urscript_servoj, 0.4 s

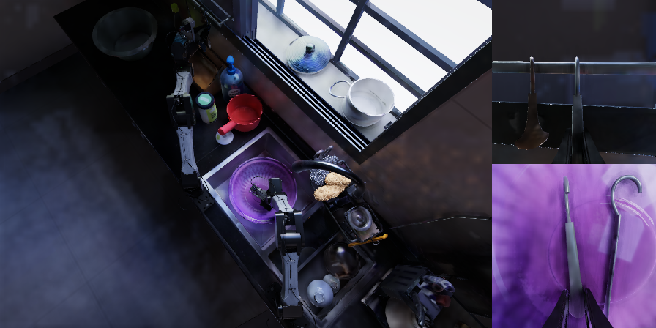R joints 53 153 94 -21 -12 -52, 254 90 -174, -7 26 -96, 96 29 1, 17. L joints 56 150 130 49 47 -23, 478 791 313, 94 8 33, 8 -100 2, 10. Camera 18 -33 1101, 21 26 -94, 77 -64 0
servoj([0.9294, 2.6727, 1.6393, -0.3700, -0.2089, -0.9157]) # right
rq_move(207) # right
servoj([0.9731, 2.6219, 2.2667, 0.8523, 0.8171, -0.3972]) # left
rq_move(226) # left

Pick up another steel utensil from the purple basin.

servoj([0.9358, 2.6125, 1.6157, -0.4321, -0.1980, -0.9011]) # right
rq_move(223) # right
servoj([0.9729, 2.6236, 2.2543, 0.8638, 0.8194, -0.4004]) # left
rq_move(241) # left
